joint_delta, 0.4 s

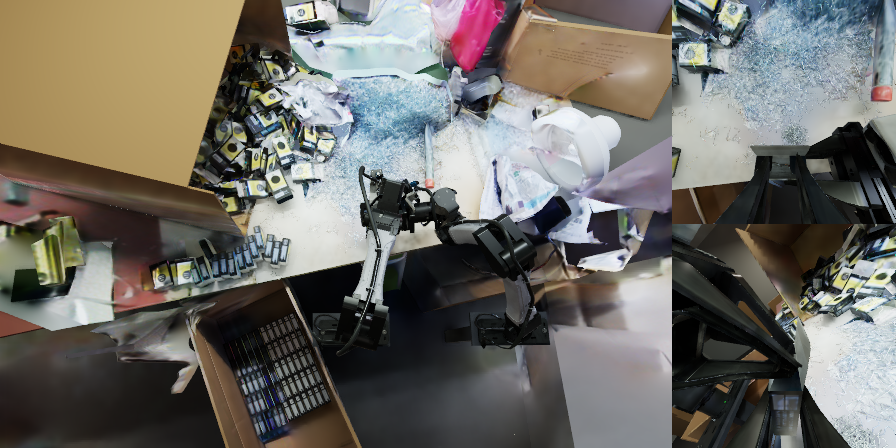R joints 32 128 58 66 -64 32, 314 150 114, -12 99 -3, 81 8 -59, 22. L joints -15 83 65 -47 -8 -19, 332 166 150, 43 3 -90, 9 -100 1, 25. Camera -53 281 1437, 26 0 -97, -1 -100 0

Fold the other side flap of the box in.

R500500500500498500498 L495505577410489422499
